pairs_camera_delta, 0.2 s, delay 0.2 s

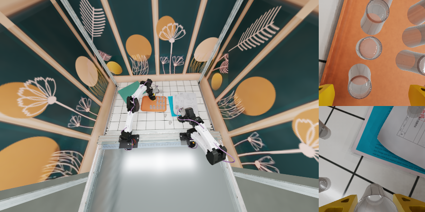R 210 116 910, -35 1 94, 88 -35 33, 31. L -62 -108 1062, 44 45 77, 23 78 -59, 69. Camera 946, -2 -49 -87

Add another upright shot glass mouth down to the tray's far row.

R: position x=-31 y=-40 z=-45 rotation rx=+0.0 ry=-18.8 rz=+5.9 grip=-13 | L: position x=-1 y=-13 z=-84 rotation rx=-3.8 ry=+14.3 rz=-18.3 grip=+1
